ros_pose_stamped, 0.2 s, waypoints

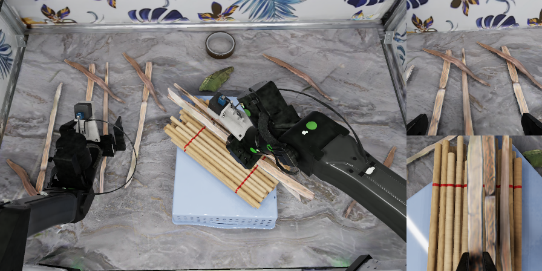R 295 -53 172, 33 39 -86, 76 -65 0, 14. L 389 269 92, 93 -2 -36, -3 -100 -4, 94. Camera 11 12 838, 41 0 -91, -1 -100 -1
right_pose: {position: {x: 0.2949, y: -0.0530, z: 0.1722}, orientation: {x: -0.876, y: -0.401, z: -0.243, w: 0.114}}
right_gripper: {position: 0.0142}
left_pose: {position: {x: 0.3889, y: 0.2694, z: 0.0919}, orientation: {x: -0.826, y: 0.023, z: -0.564, w: 0.005}}
left_gripper: {position: 0.0937}

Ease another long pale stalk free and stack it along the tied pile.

right_pose: {position: {x: 0.2956, y: -0.0493, z: 0.1542}, orientation: {x: -0.876, y: -0.397, z: -0.250, w: 0.112}}
right_gripper: {position: 0.0000}
left_pose: {position: {x: 0.3890, y: 0.2694, z: 0.0921}, orientation: {x: -0.826, y: 0.023, z: -0.564, w: 0.005}}
